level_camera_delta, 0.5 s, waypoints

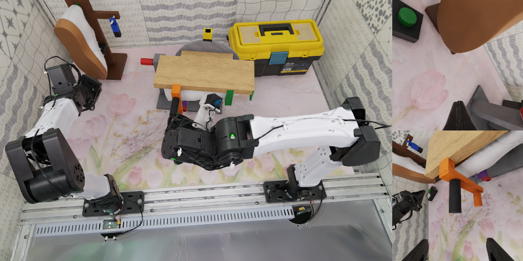R -49 565 326, -40 55 74, 74 66 -9, 70. L -368 676 552, 5 63 77, 54 -67 51, 2. Camera 833, -2 88 48, 100 2 0

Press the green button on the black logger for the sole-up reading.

R507488501502501501501 L429535528491511533498
